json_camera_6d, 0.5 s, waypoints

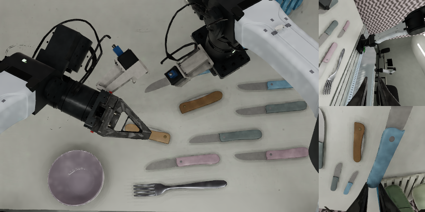R 114 -88 828, 1 22 98, -55 -81 19, 20. L -27 45 683, 90 44 6, 9 -4 -100, 20. Camera 853, -1 -32 -95
{"right": {"position": [0.114, -0.088, 0.828], "rotation": [-0.834, 0.542, -0.109, -0.552, -0.812, 0.189], "gripper": 0.020}, "left": {"position": [-0.027, 0.045, 0.683], "rotation": [0.436, -0.897, 0.076, 0.089, -0.041, -0.995], "gripper": 0.020}}

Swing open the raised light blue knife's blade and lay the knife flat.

{"right": {"position": [0.123, -0.093, 0.886], "rotation": [-0.936, 0.340, -0.091, -0.350, -0.872, 0.341], "gripper": 0.000}, "left": {"position": [-0.029, 0.046, 0.681], "rotation": [0.436, -0.895, 0.091, 0.086, -0.060, -0.994], "gripper": 0.020}}
